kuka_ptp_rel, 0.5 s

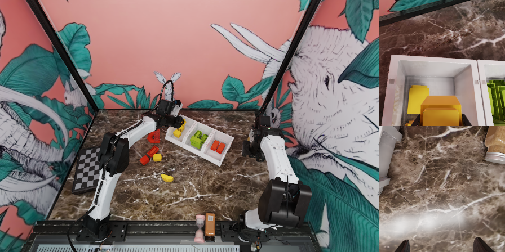R joints -10 84 72 -64 1 0, 298 -355 163, 23 -5 -97, -18 -98 1, 55. L joints -28 134 115 -25 11 -6, 541 -16 121, 53 -49 -69, -50 -84 21, 30. Camera -118 -61 887, 63 -1 -77, 0 -100 1

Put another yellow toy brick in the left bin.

R: GRIP(54.8)
L: PTP_REL {A1 -0.45, A2 3.51, A3 3.00, A4 0.12, A5 0.02, A6 -0.50}
L: GRIP(0.0)
